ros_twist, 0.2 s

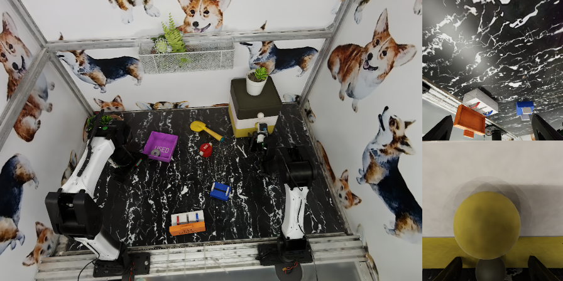R 532 -285 39, 96 8 -27, 8 -100 0, 70. L 279 231 166, -13 -24 -96, 87 -49 1, 86. Camera -110 -26 954, 56 -3 -83, -6 -100 -1

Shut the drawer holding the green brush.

right_twist: {linear: {x: -0.009, y: -0.001, z: 0.004}, angular: {x: 0.00, y: 0.00, z: 0.00}}
right_gripper: {position: 0.071}
left_twist: {linear: {x: 0.000, y: 0.000, z: 0.000}, angular: {x: 0.00, y: 0.00, z: 0.00}}
left_gripper: {position: 0.087}
